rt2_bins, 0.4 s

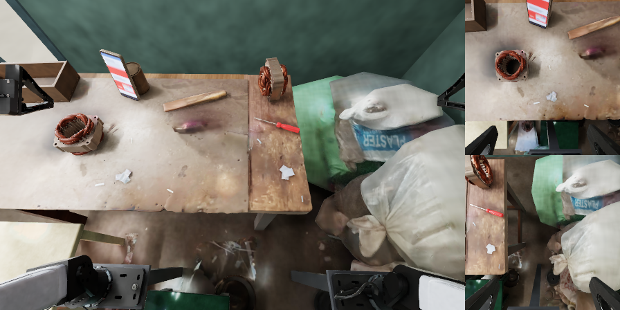R 276 -353 303, 47 0 -88, -1 -100 -1, 95. L 272 359 293, 45 0 -89, -1 -100 0, 93. Camera 53 6 543, 46 2 -89, 2 -100 -1

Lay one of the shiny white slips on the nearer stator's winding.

0 128 128 128 128 128 128 0 125 121 86 127 148 114 26
